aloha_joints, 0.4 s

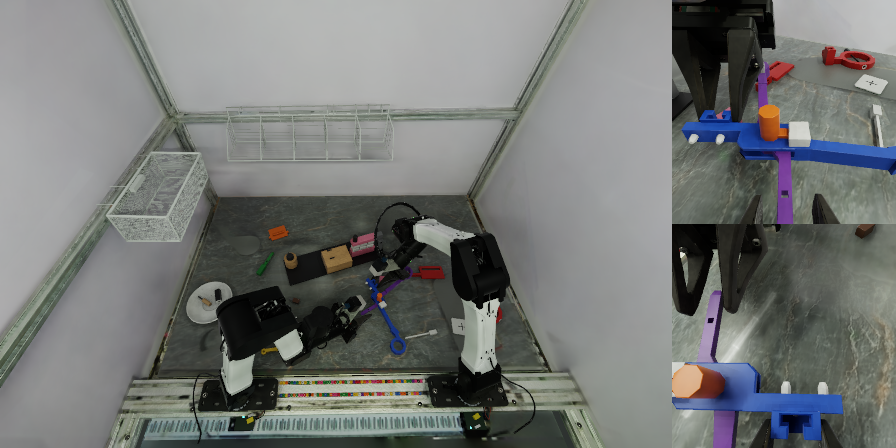R joints 17 122 87 -69 -44 -109, 302 -91 70, -37 62 -69, 87 50 -1, 26. L joints -59 108 19 74 1 1, 200 -39 71, 48 -84 -26, -87 -50 1, 30. Camera -114 58 871, 64 -2 -77, -2 -100 1
[-1.031, 1.882, 0.330, 1.295, 0.019, 0.017, 0.33, 0.299, 2.128, 1.517, -1.202, -0.774, -1.903, 0.28]

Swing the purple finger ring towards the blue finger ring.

[-1.031, 1.888, 0.345, 1.270, 0.017, 0.023, 0.33, 0.299, 2.128, 1.517, -1.202, -0.774, -1.903, 0.15]
